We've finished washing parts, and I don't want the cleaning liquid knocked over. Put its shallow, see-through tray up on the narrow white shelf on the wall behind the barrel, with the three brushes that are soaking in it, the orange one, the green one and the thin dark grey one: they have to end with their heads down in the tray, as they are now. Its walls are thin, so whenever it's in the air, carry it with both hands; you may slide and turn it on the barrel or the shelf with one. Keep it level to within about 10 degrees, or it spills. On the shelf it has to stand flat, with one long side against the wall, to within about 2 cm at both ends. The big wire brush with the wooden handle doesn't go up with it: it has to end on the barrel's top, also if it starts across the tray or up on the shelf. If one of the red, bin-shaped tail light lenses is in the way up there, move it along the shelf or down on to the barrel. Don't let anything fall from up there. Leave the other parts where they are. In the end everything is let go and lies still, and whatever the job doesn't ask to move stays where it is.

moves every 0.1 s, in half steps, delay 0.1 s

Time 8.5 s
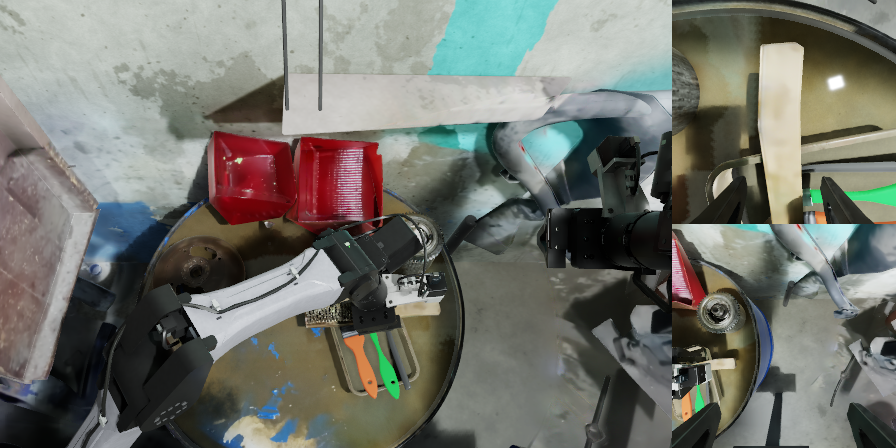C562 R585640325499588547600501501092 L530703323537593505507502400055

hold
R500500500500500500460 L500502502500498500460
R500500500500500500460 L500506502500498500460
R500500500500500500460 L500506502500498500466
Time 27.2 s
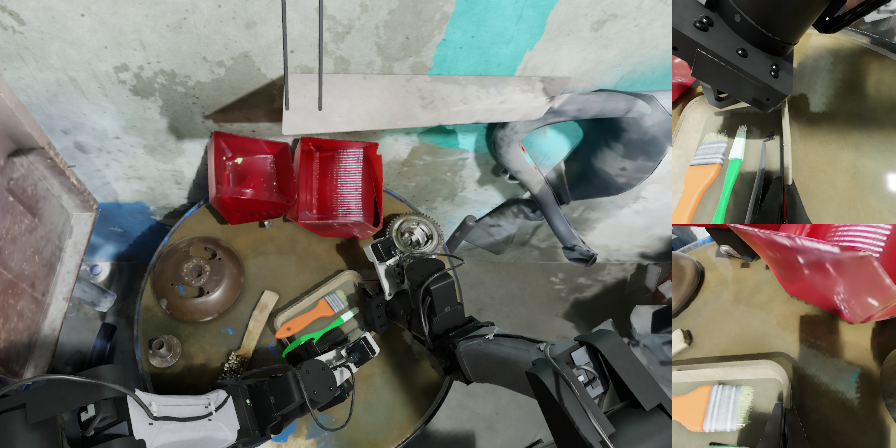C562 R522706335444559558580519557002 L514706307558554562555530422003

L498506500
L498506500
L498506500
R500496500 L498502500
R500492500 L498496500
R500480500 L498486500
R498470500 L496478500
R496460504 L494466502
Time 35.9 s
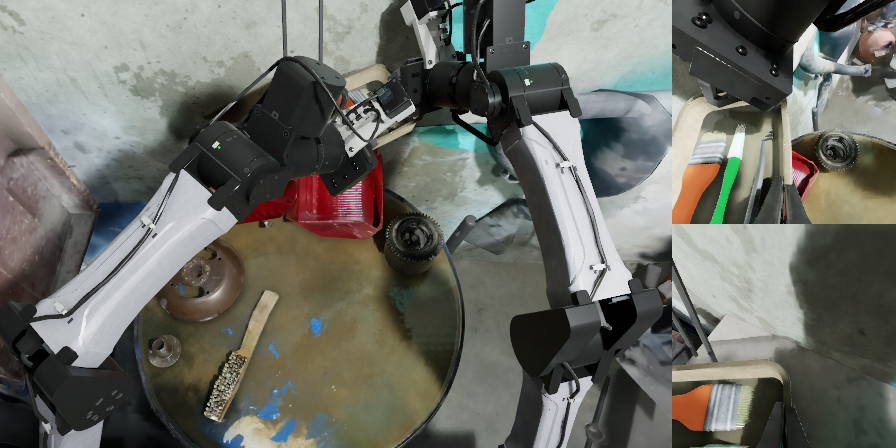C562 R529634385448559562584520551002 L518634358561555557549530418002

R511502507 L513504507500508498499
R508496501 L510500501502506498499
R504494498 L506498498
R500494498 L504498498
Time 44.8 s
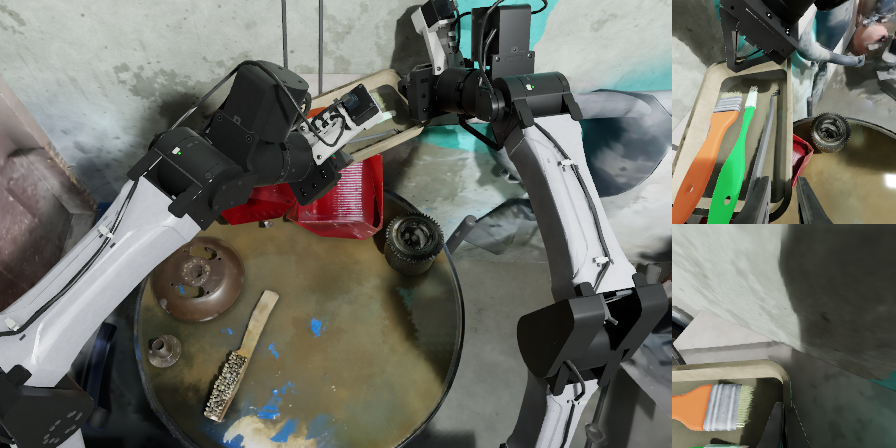C562 R534639387450559564585520549002 L505634351560559554549525417020

R561502510498516498499 L446458454507508491500
R571500509498524498499 L444458452509508491500
R567500507498522498499 L453462457508508493500
R575500509500528498499 L446452454509508491500
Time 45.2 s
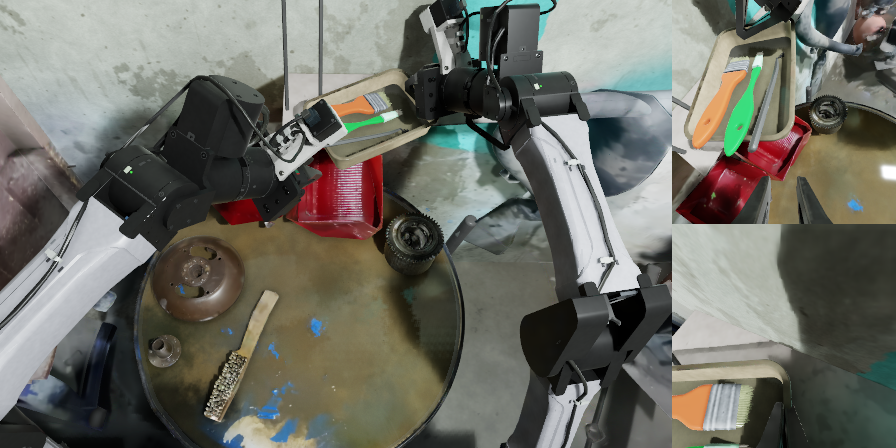C562 R537639388452559564586520546002 L497635347560560553549525417020

R577502510500532498499 L442452448509508491500
R569502509500528498499 L452464453507508491500
R571502513500532498499 L450460452507508491500
R575502517500536500499 L450464450508510493500
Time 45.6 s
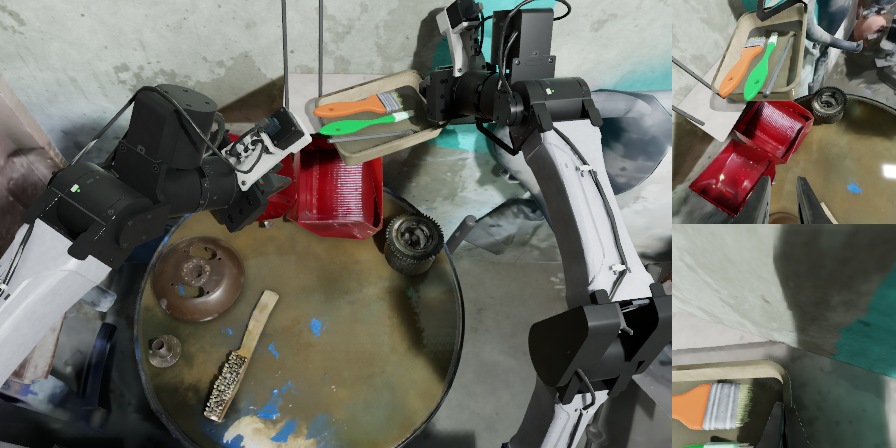C562 R542639387458560568590520538002 L487632342560558555550526417020

R567502515500532500499 L461470457506510494500
R573502517502534498499 L459470455506508494500
R573502517502536498499 L462474453504510496500
R567502515502532498499 L469480456502510496500
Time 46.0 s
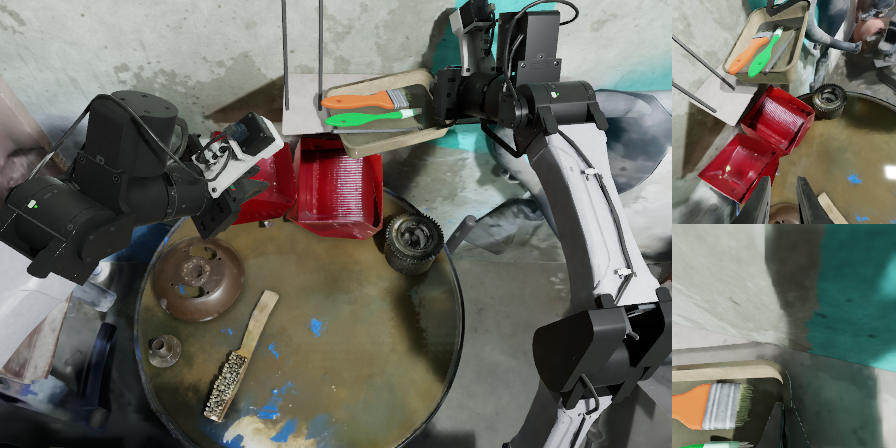C562 R546639387465560572593520529002 L480631339561556556550526418020

R569502515502534498499 L473478458502508496500
R571502517502536498499 L475482456502508498500
R565502515502532498499 L481488459500508498500
R565502515502534498499 L481486463500508498500
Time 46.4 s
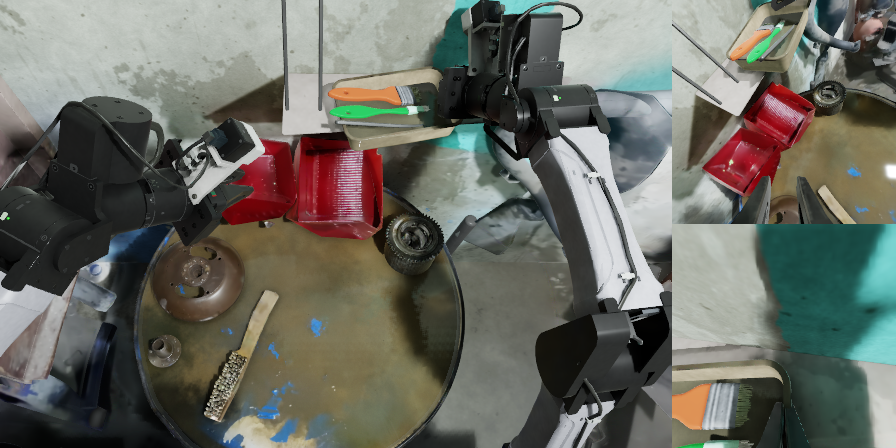C562 R549639388471561574596520521002 L477630337562556556550527418020

R563502513502534500499 L485486465500508498500
R561504514502534500499 L490488467500508498500
R557504514502530500499 L492488467500508498500
R551504518502524498499 L494486468500508496500
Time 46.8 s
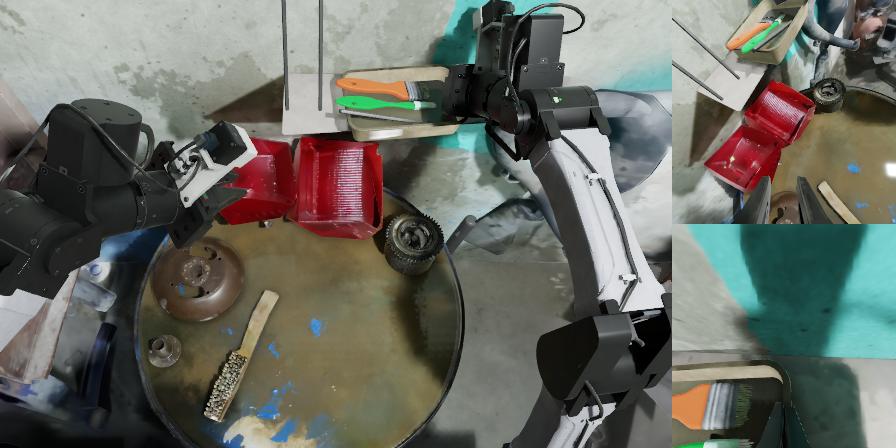C562 R553639388480560577597520510002 L475630336562556556550527418020

R548502523502518498499 L494486468500508496500
R544502523502516500499 L494486470500506496500
R542502525502514500499 L496484470500506498500
R540502529502512500499 L496484474
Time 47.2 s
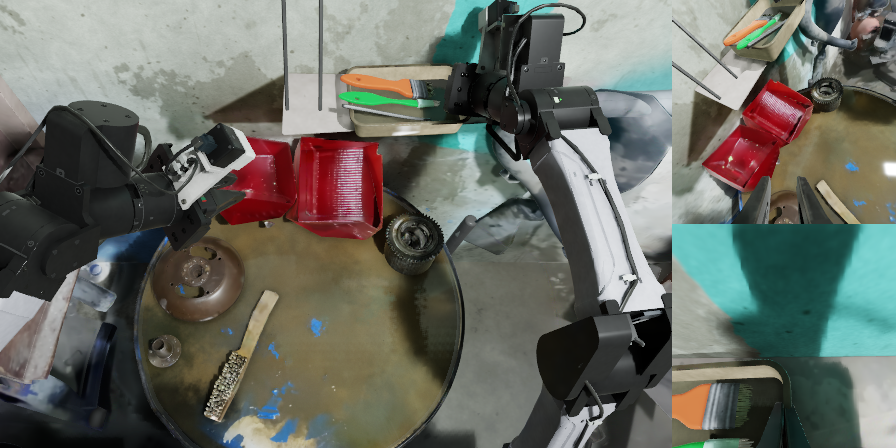C562 R554639388482561577598520507002 L475629335563555555549527417020

R538502527502512500499 L499490484
R536502527504512500499 L501496492
R534502526504510500499
R534502526504510500499 L502496502
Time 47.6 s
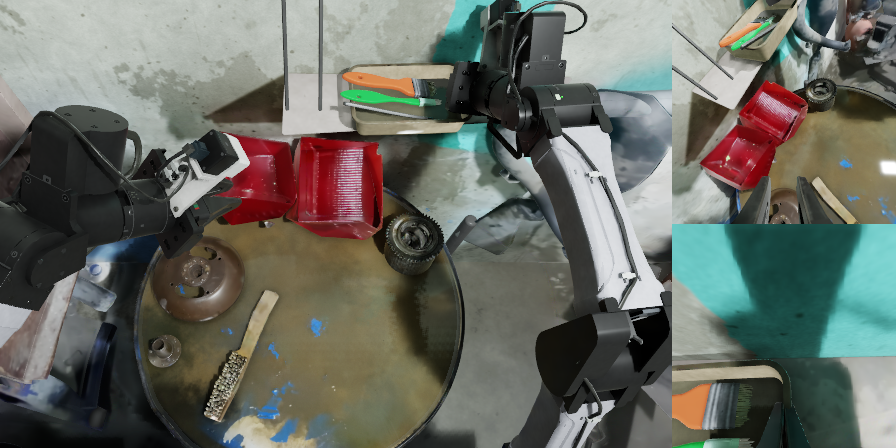C562 R554639389483561577598520506002 L474628332564556553548526416020

R534502526504510500499 L500494502
R530502522504510500499 L500494502
R519502517502506500499 L502494502
R509502511 L502494502
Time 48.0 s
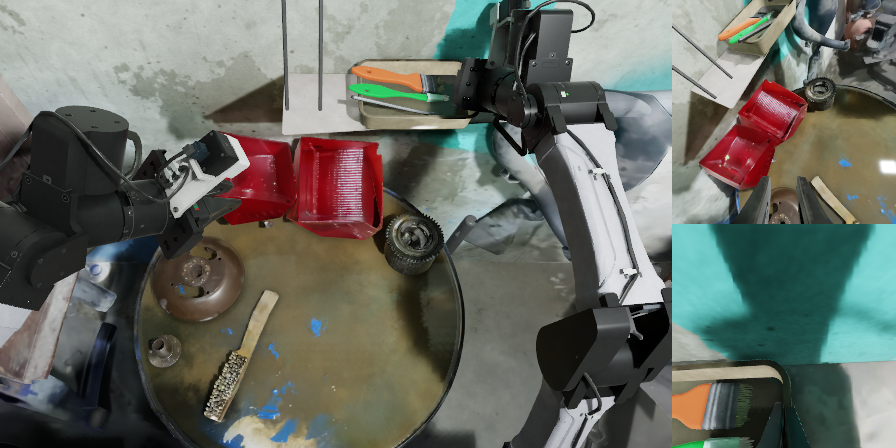C562 R558639391486561578598520502002 L474628332564556553548526416020

R500502506 L500494504
L500494504
R496502500 L500496504
R496502500
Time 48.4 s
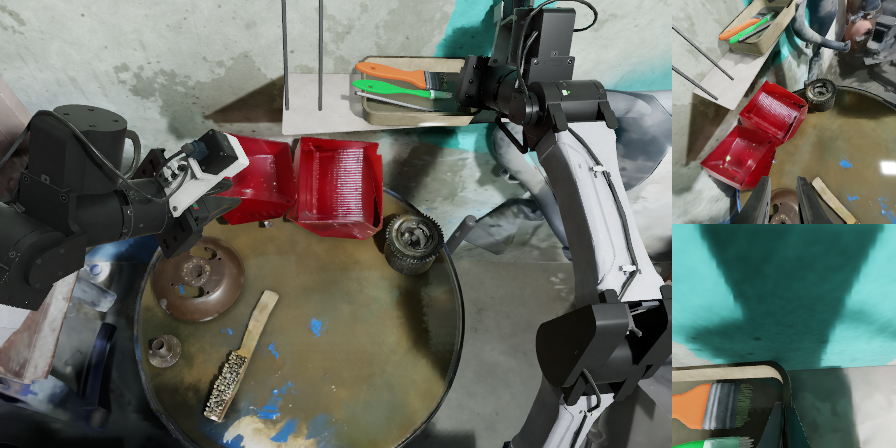C562 R559639392487560579598520501002 L474627332564555554548526416020

R496502500
R496502500
R496502500
R496502500
R496502500
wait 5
R498502500500500500537
R500500500500500500537
R502494500502500500522
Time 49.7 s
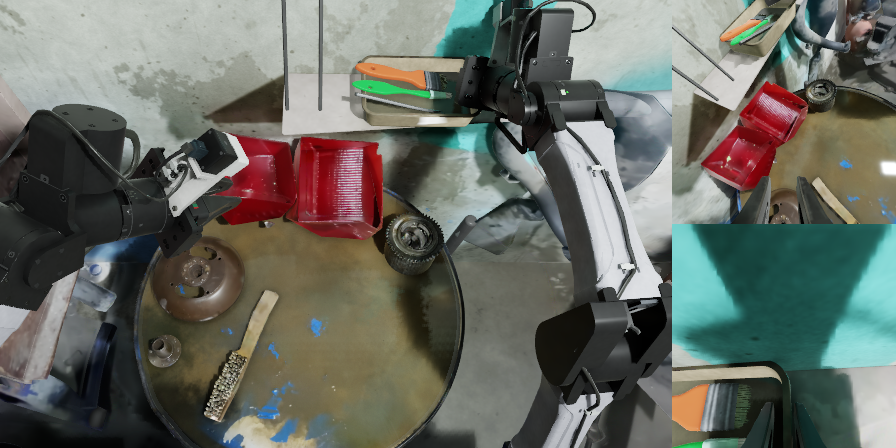C562 R559642392487562577598519501037 L474627332564555554548526416020

R502476498
R502462496508500501500
R500454496508500501500
R500436494508500501500
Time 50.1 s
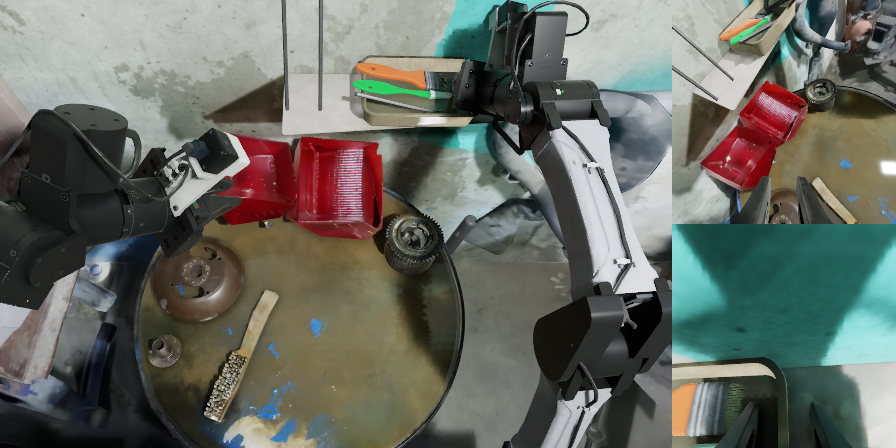C562 R559643392487564576598519501038 L475628332564555554548526416020

R500420496510500501500
R505412480510500501500
R509412461506500500500
R516426439
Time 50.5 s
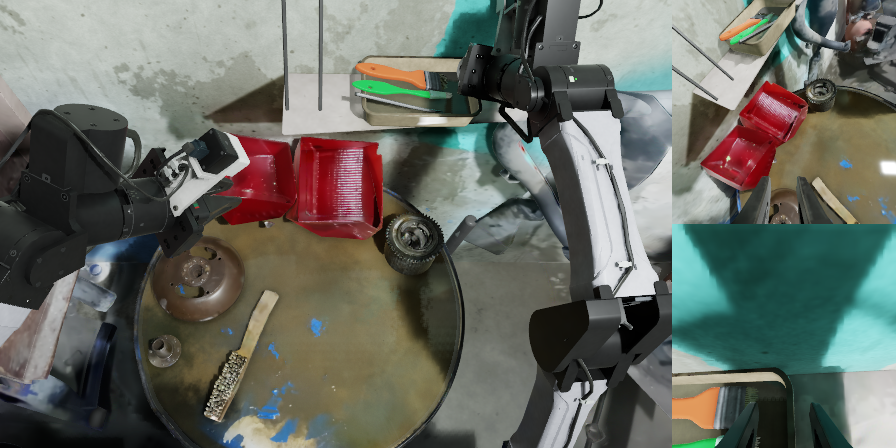C562 R559634391487562577598519501038 L475628332564555554548526416020

R519434428
R521444424
R519434428510500501500
R515418437516498501500
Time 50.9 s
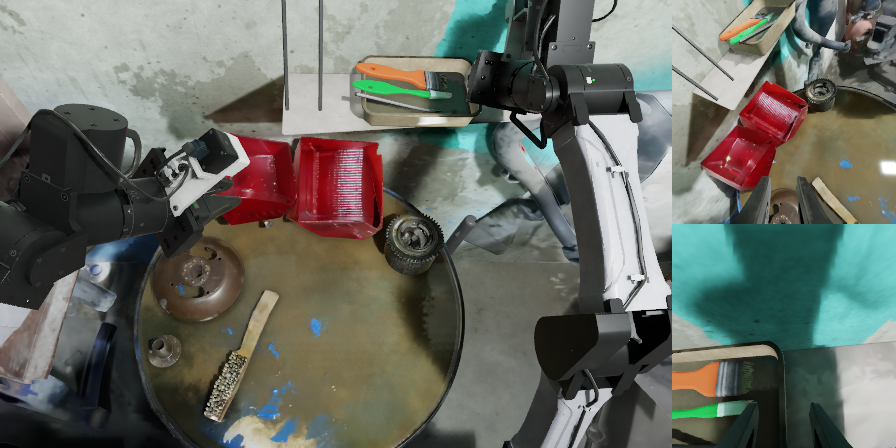C562 R562634384488566574598519498038 L475628332564555554548526416020

R512420443518498501500
R510430449516498501500
R509438453514496501500
R507440457514496501500
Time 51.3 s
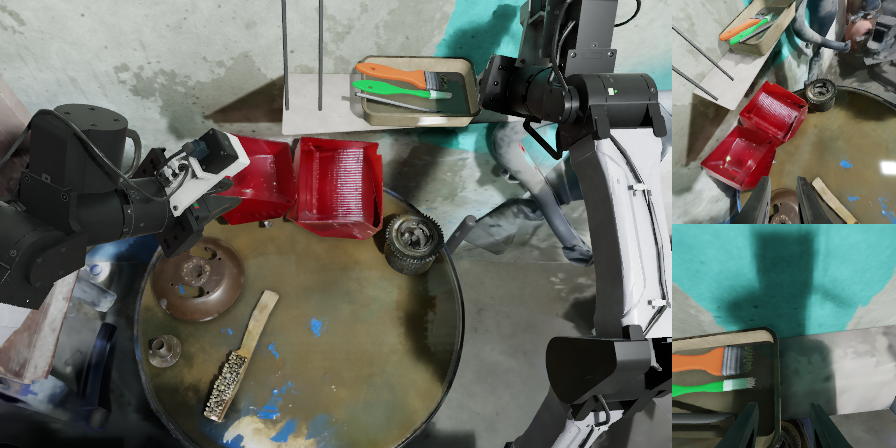C562 R563630379489565575598519498038 L475628332564555554548526416020

R505440460514496501500
R503440458514496501500
R503438458514496501500
R503438458516494501500
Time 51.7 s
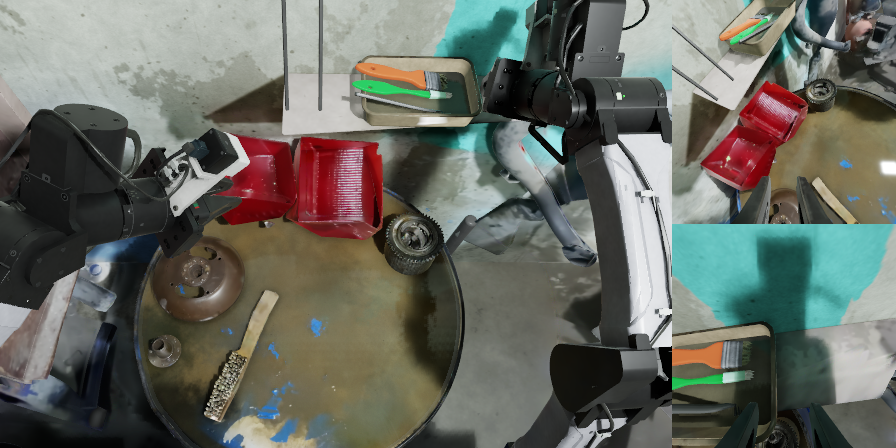C562 R564630377489566575598519497038 L475628332564555554548526416020

R503440462516496501500
R502442468516496501500
R500442474516496501500
R500444476516494501500
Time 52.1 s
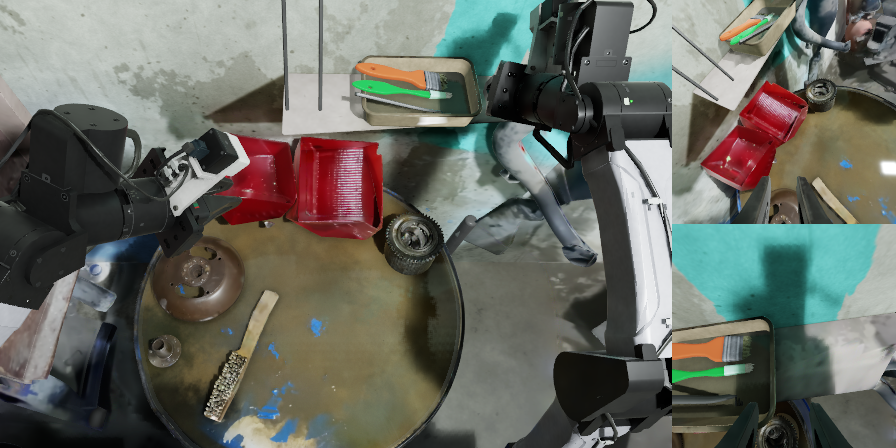C562 R565629376489566575598519497038 L475628333564555554548526416020

R498444476516494501500
R500444476516496499500
R498448478514496499500
R499460484512498499500
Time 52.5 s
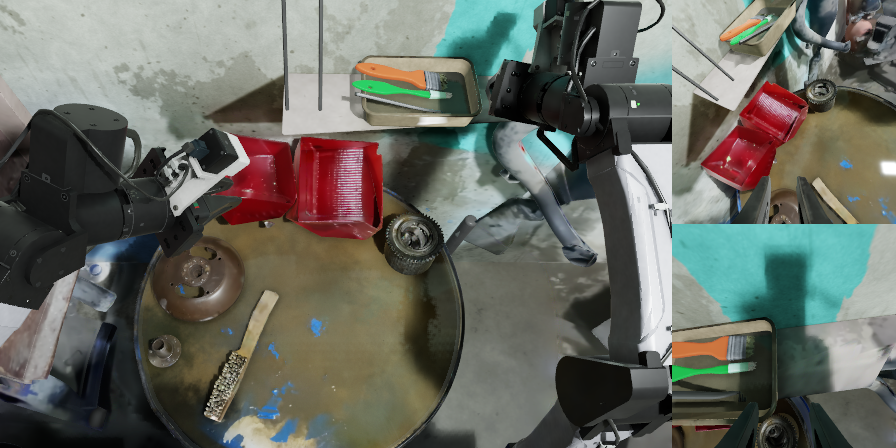C562 R565625373488563577598519499038 L475628333564555554548526416020

R498478494506498500500
R498494502
R499502508
R499504508
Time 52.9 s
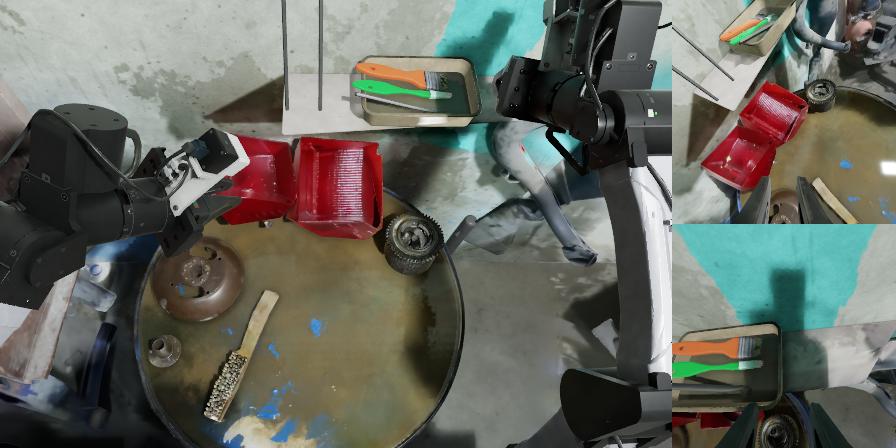C562 R565621372488561579598519501038 L475628333564555554548526416020

R499504508
R498504506
R498502506
R498502506
R500502506
R500504506
R500506506
R500506504
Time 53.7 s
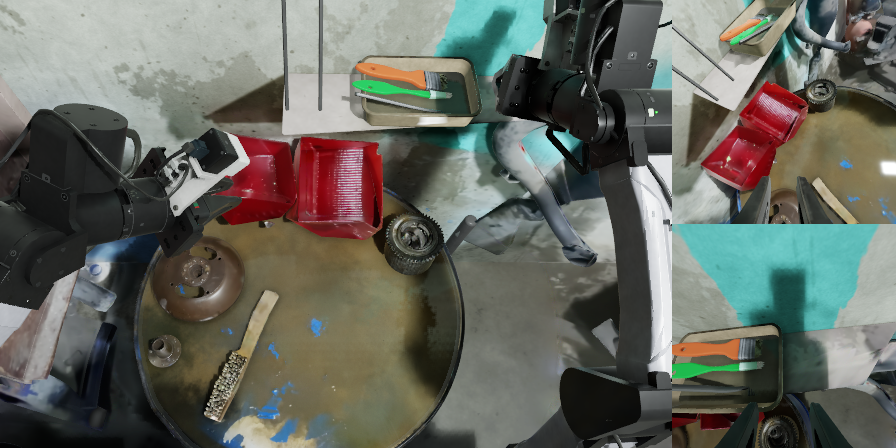C562 R565621372488560579598519501038 L475628333564555554548526416020

hold
hold
hold
hold
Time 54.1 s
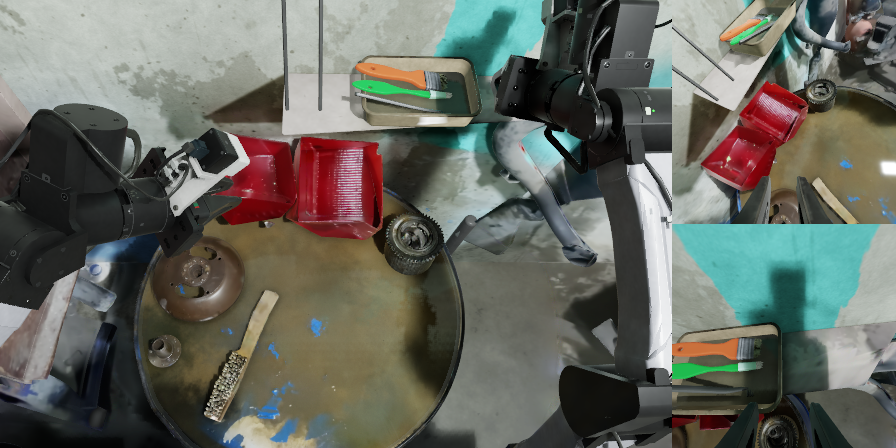C562 R565622372488561578598519501038 L475628333564555554548526416020

hold
hold
hold
hold
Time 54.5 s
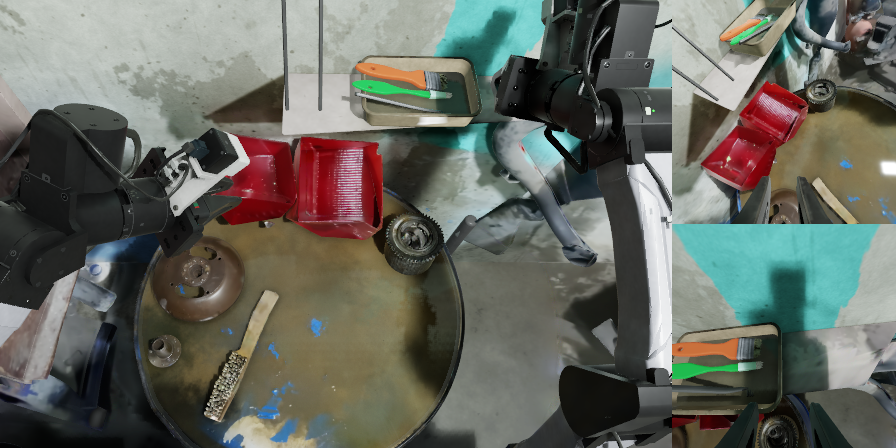C562 R565622372488561578598519501038 L475628333564555554548526416020

hold
hold
hold
hold
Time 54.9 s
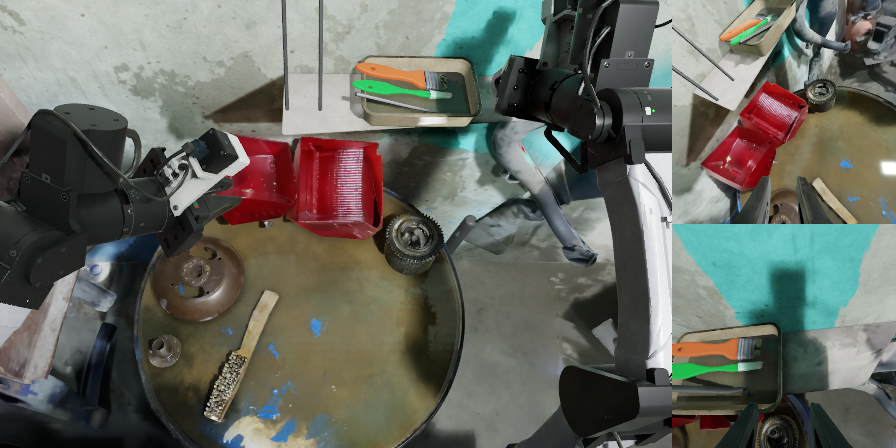C562 R565622372488561578598519501038 L475628333564555554548526416020

hold
hold
hold
hold
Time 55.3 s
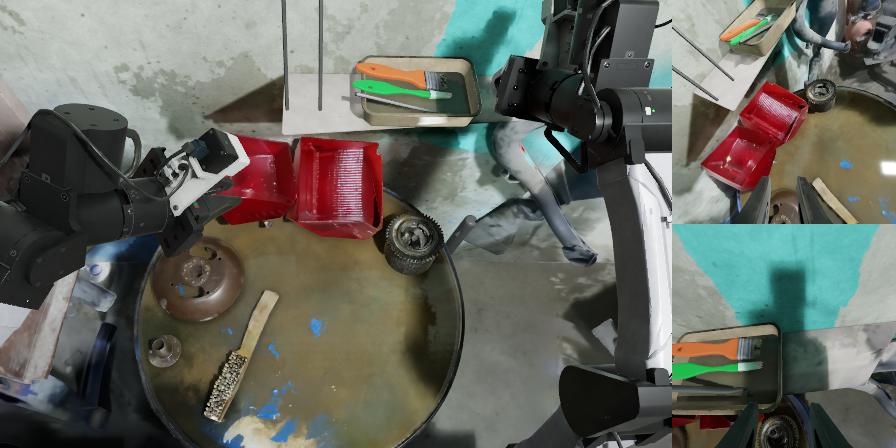C562 R565622372488561578598519501038 L475628333564555554548526416020

done
